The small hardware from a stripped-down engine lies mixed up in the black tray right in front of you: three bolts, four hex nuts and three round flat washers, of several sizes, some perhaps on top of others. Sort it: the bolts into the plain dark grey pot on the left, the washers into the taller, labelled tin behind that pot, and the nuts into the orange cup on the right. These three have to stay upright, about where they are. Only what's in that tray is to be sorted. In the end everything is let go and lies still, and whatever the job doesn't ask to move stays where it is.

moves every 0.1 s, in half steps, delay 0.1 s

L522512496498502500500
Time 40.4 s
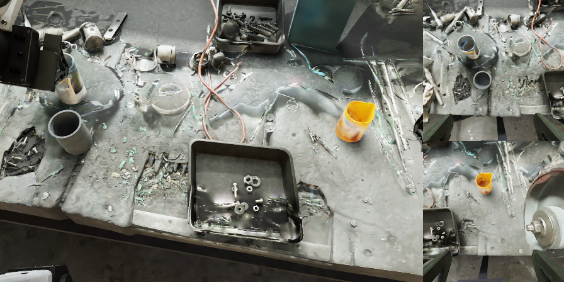C562 R586600307509588546599499483092 L442598332509587548599499484092

L541522492494506501500
L580544483490510502500
L606552478489512504500
L625564470483514507460
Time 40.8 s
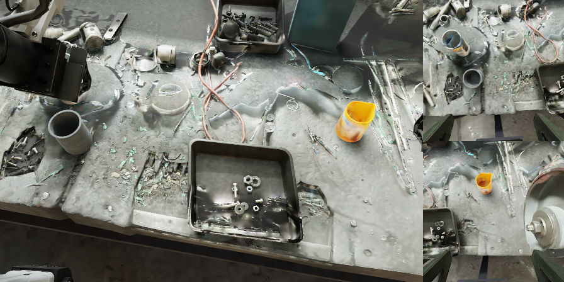C562 R586600307509588546599499483092 L452604330512590542597498476092

L629566471481514508460
L630572477480516510469
L632580479474516513487
L634582479474520515494
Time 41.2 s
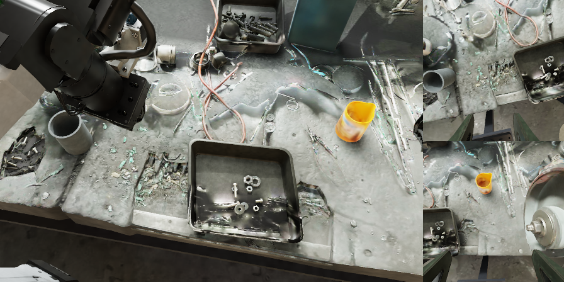C562 R586600307509588546599499483092 L476616324513595527592498461043

L638578478474520515500
L641572481480522514500
L646566485484522511500
L632574485485520509500
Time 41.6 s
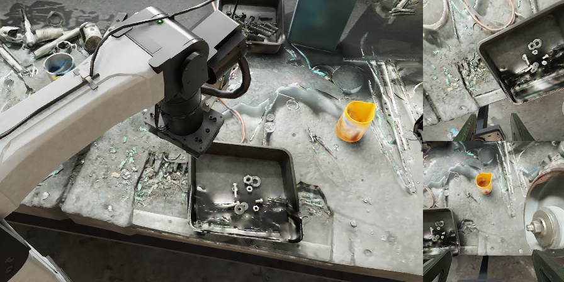C562 R586600307509588546599499483092 L499633319504600508585500447041

L617584486487518509500
L586584490491512504500
L564580494492510501500
L538560497495504497500
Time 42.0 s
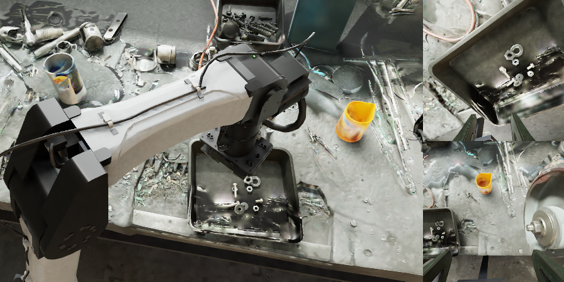C562 R586600307509588546599499483092 L515649317497600500579502438041

L524552496
L511532492
L508520488
L508512490
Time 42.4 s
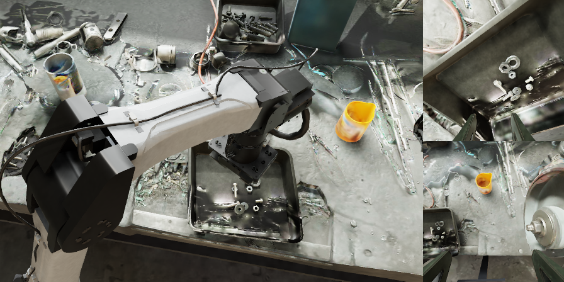C562 R586600307509589546599499483092 L518655317498600499578501438041

L511510492
L509508492
L509508492
L507508493
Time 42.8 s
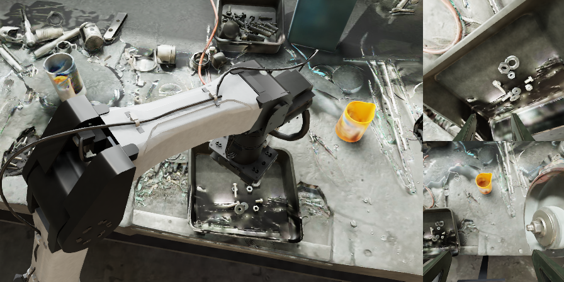C562 R586600307509589546599499483092 L518656317498600499578501438041

L505506495
L502504498
hold
hold
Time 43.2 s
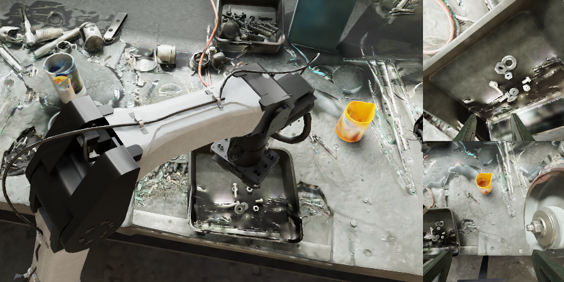C562 R586600307509589546599499483092 L519657316498600498578500437041

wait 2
L502494491500486500500
L503490485500470500500
L507490464500438498489
L509492449499412496489
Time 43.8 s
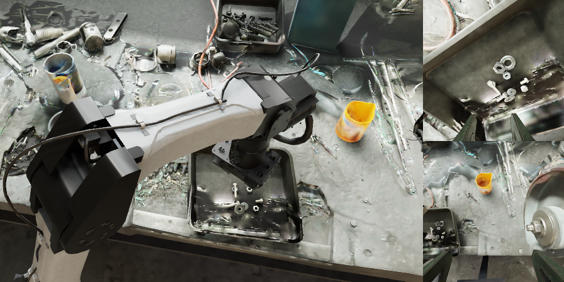C562 R586600307509589546599499483092 L520657315498600498583501444038

L509504449500388492495
L511504459504374487500
L504506477504376489500
L499510486502384491500
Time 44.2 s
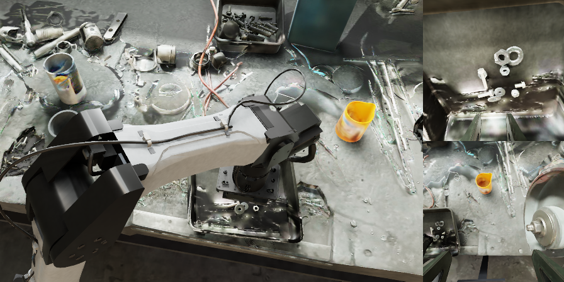C562 R586600307509589546599499483092 L521663306499600497600500490030

L499506496505416493500
L500498498505444493500
L502484502505468493500
L503478504505482493500
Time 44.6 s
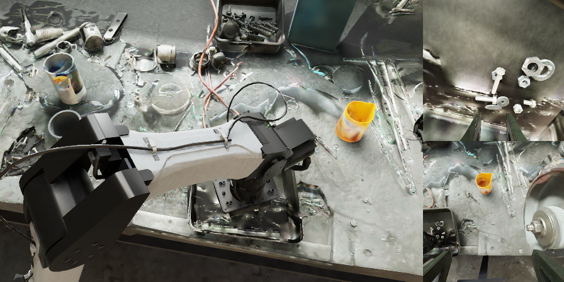C562 R586600307509589546599499483092 L520668304501600498595500530030

L503474506505492493500
L503474506505496493500
L503472506505498493500
L503472506505498495500
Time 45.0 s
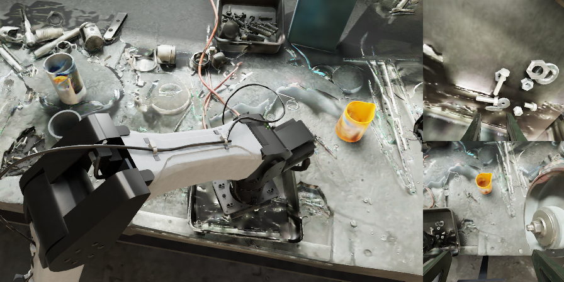C562 R586600307509589546599499483092 L520668304501600498594500535030

L503476504505498495500
L501486504
L500494502
hold
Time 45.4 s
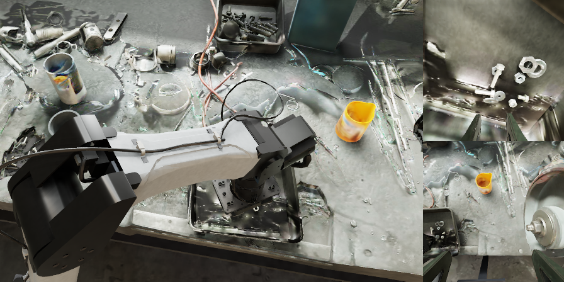C562 R586600307509589546599499483092 L521665305504600500593496536030

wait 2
L493500507
L486500513500502502500
L488502512
L490504510499502504500
L493510505
L496514503
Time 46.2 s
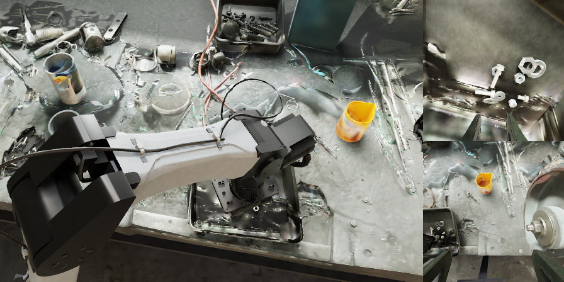C562 R586600307509589546599499483092 L520665305504600500593496536030

L498520502499500504500
L496526501497500507500
L494534503498500509500
L494540503496500509500
L494544503496500511500
L494544503496500509500
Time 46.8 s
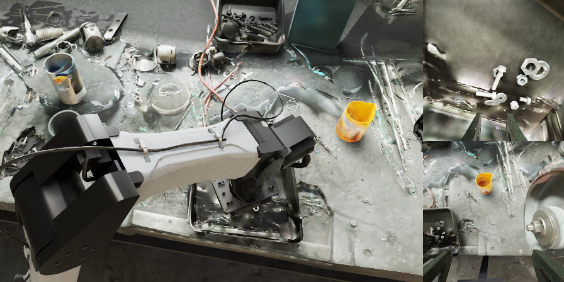C562 R586600307509589546599499483092 L520666305503600499593498536030

L497538505498500509500
L494534503498500509500
L494532503497500507500
L494528503497500507500
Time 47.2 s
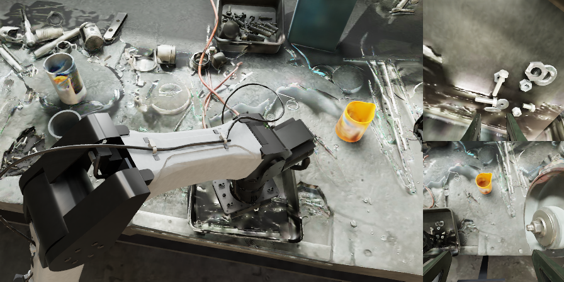C562 R586600307509589546599499483092 L520669305501600498593500536030

L494526503497500507500
L494526503497500507500
L494526503497500507500
L494526503497500507500
L496520503
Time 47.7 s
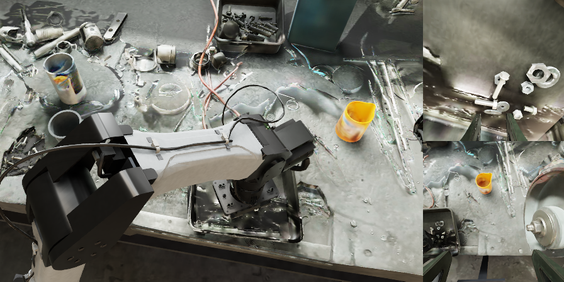C562 R586600307509589546599499483092 L520670304500600497593501536030

L499510504
L501504504502500500470
L501502504502500500470
L498502500500500502481
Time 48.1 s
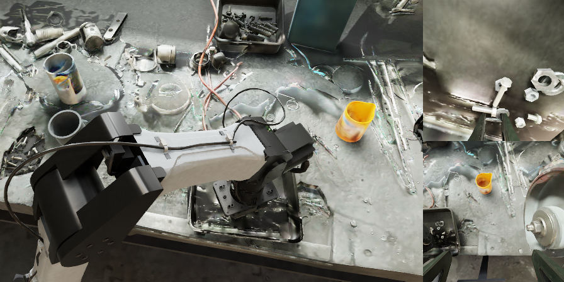C562 R586600307509589546599499483092 L520672305499600497593502536020

L498502500500500502481
L498502500500500500481
L498494500
L498488498
R490502500 L500472498503500495490
R480504500498502500500 L502458502505500493490
R459522498494504503500 L500418502505500493490
R444538494493506503500 L503378504507500493490
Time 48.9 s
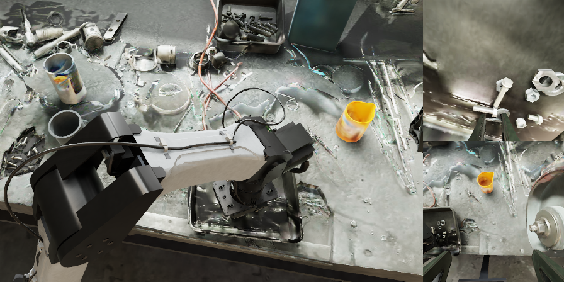C562 R584601307508589545599500484092 L519671304497600496593504536020

R431558491488510502460 L493332530512500486490
R425564492488514502460 L477308549515500483490
R423572492486518503460 L428344583517502484490
R426574494486520503467 L392390608520504486490
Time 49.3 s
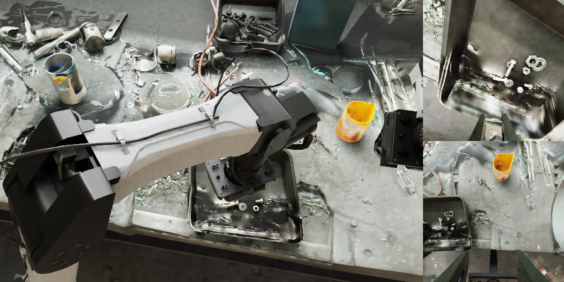C562 R570613306504593536599501486047 L514650308496600497593504537020

R426576494487522505479 L359434616517506495490
R426576494485524505494 L348458612514510501490
R424580496483524505500 L344470603513514504490
R422584498483524505500 L344474599513518504490
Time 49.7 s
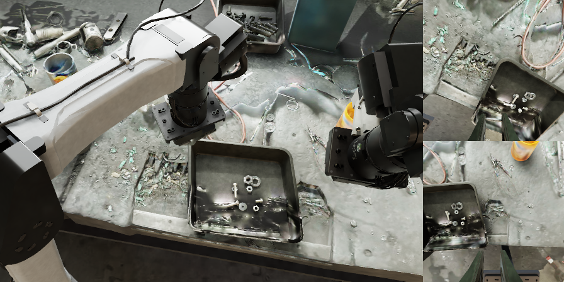C562 R556626305502597525598502482020 L492641329499600505590499543020

R424586498483522507500 L344472599515518503490
R426588496483522507500 L349470604517518503490
R434592496483520507500 L354466611517518503490
R438596493483518509500 L358470621517520503490
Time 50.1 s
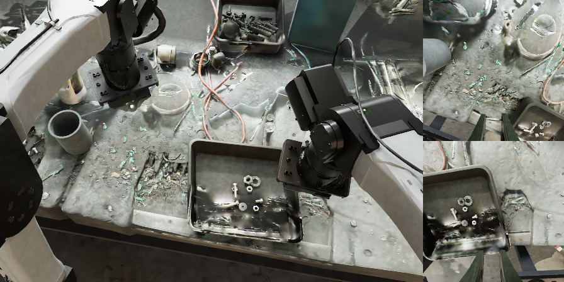C562 R543641305501599515597503475020 L464639346498600509590498543020

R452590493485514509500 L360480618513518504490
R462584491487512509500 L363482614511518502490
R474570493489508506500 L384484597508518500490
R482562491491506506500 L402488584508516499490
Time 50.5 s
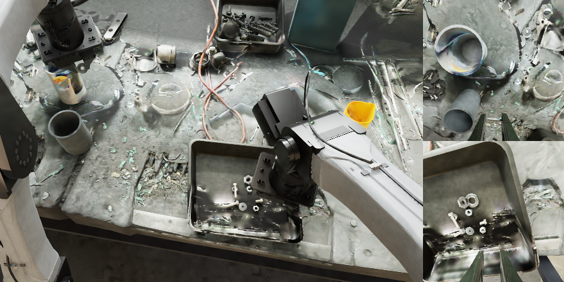C562 R536656304499600509595504469020 L438638366495599514591499541020

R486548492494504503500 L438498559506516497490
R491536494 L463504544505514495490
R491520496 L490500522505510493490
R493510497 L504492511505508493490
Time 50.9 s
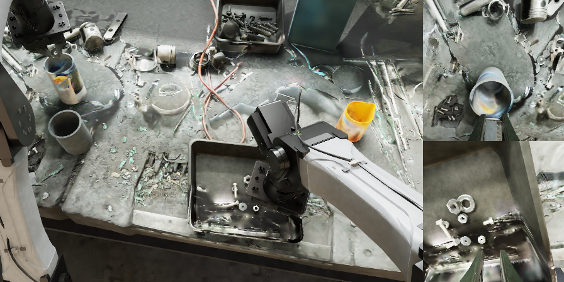C562 R535664304498600506594504467020 L425640375494599515592500538020

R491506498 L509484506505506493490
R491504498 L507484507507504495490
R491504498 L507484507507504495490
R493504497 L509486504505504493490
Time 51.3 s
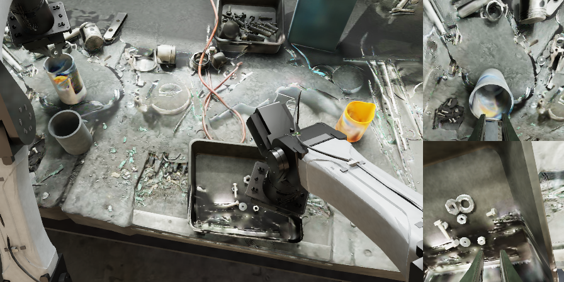C562 R535664304498600506594504467020 L425641376495599515593499536020

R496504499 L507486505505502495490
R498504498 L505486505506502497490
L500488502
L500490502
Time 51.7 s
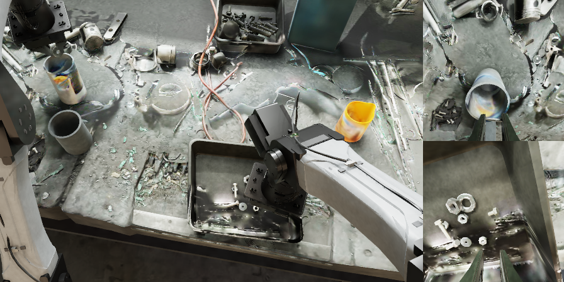C562 R534665303498600506594504467020 L426640376497599516594497535020

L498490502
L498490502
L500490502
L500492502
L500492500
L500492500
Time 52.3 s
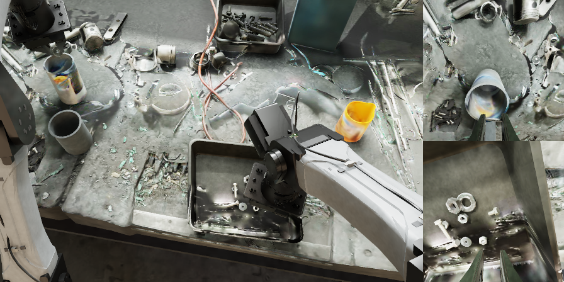C562 R534665303498600506594504467020 L426640376498599516594496535020

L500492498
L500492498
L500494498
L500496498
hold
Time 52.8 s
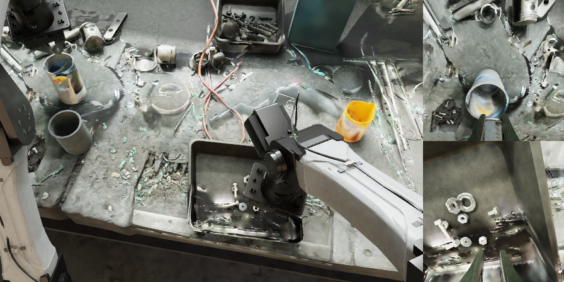C562 R534665303498600506594504467020 L426639376498598518594496535020

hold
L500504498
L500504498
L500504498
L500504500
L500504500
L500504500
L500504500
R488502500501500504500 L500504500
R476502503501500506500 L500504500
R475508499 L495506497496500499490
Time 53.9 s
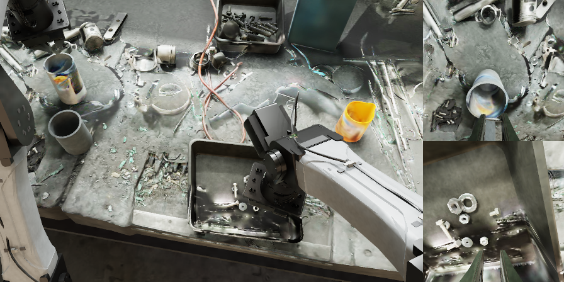C562 R533665304497600506594505467020 L426639376498598518594496535020

R483512495496500503500 L491510494
R491516496496502499500 L487518496494500499490
R495520497493502497500 L487528498492500500490
R498522498493502497500 L494538499489500498490
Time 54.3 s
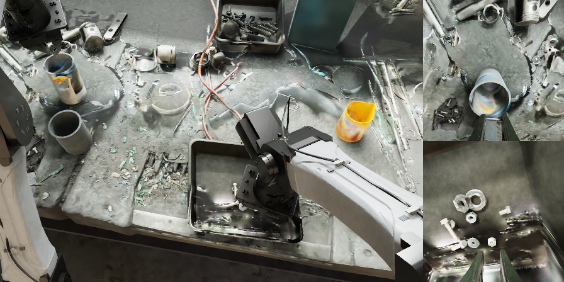C562 R530667303496600505594505467020 L425638376497598517593496535020

R500522500493502497500 L498550498486500499490
R498518502 L498562498483500497490
R498516502498500498500 L498568500481500497490
R500512502 L498566500483500497490
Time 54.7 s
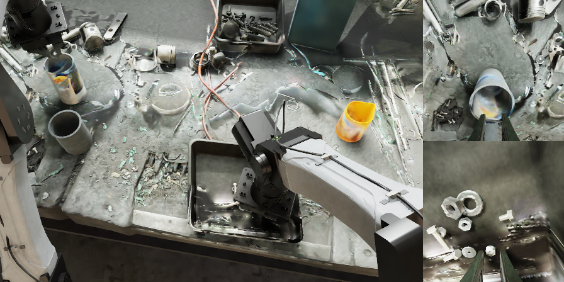C562 R530671303497600501594503467020 L424642376498599514593497536020

R500510500498500498500 L498562500486500499490
R500506500 L498550498487500498490
R500504500 L498544498489500498490
R500504500 L498542498489500498490
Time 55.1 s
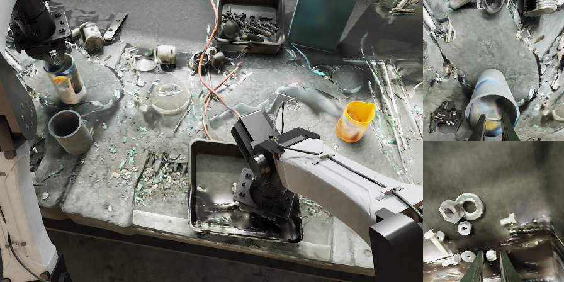C562 R530672303498600501594503467020 L424647376499600510593498536020

R500504500 L498538498489500498490
R500504500 L498536500492500500490
L498532500492500500490
R500504500498500498480 L498528498494500499514
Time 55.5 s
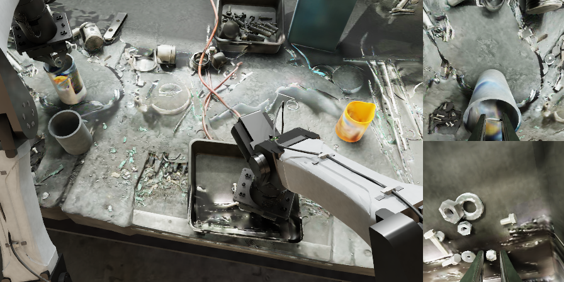C562 R530672303498600501594503467020 L424648376499600508593498536020

R500504500498500500480 L498528500494500499506
R498504500498500500492 L500524498494500499500
R498504500498500500492 L498518500
R498504500498500500491 L498508500
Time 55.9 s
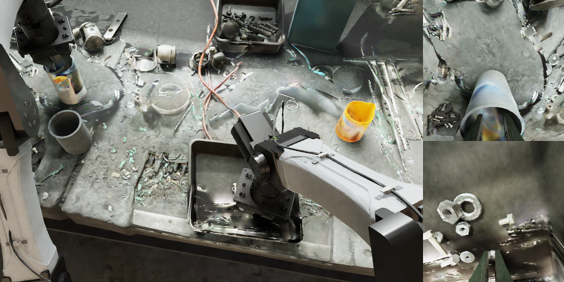C562 R531672303498600501594502467009 L424651375499600506593499536025

hold
hold
R498496500500500502491 L500490500
R498490500 L500482500504502499500
R498474500505500503491 L502472498506502501500
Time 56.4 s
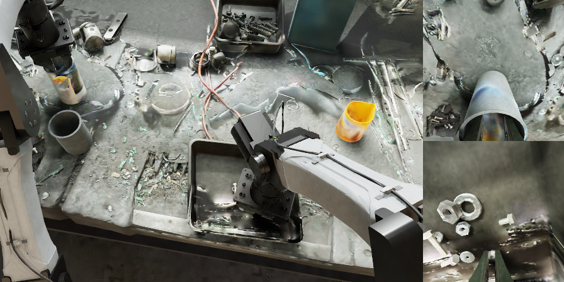C562 R531672303498600501594502467009 L424652375499600505593499536025

R498460500509500506491 L502464498508500500500
R497428505509500506492 L501442496513500502500
R499398506509498504491 L503420493517500503500
R517368537513494504491 L526414477517506503500
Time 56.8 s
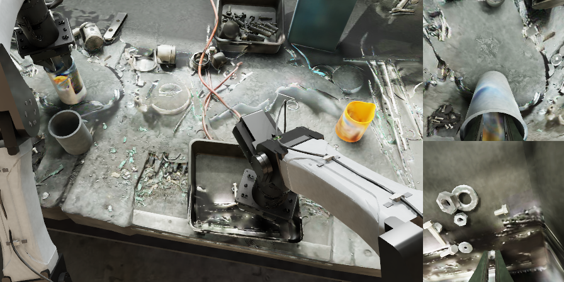C562 R531668301499600499594501467009 L424651375499600506594499535025

R535348565517490505491 L547418460514510501500
R573372594519484505492 L585442431508522500500
R604406610518480501492 L620470416504536501500
R625444613514474497492 L640490402500550500493
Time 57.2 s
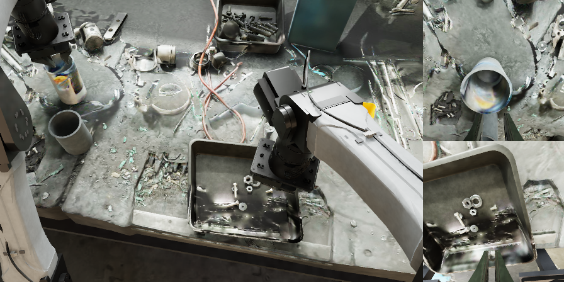C562 R538650310497600502595503469009 L431643369499599511595498530025

R631472610509470492492 L639494398500558500493
R634480607509466492491 L633494397500566500500
R634476607508466490491 L633496397502574500500
R632474603508468490491 L635498397502580500500
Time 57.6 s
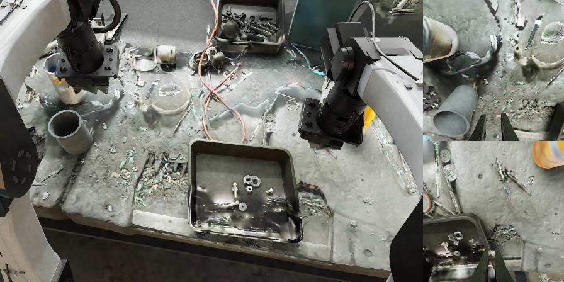C562 R556647327498600504597503475009 L451644355501600508600499504019

R626474598508470490491 L635500395500584498500
R611480581508474490491 L633502395500586498500
R599486569509480492491 L631504396500586498500
R574492547507484493491 L631504394500584500500
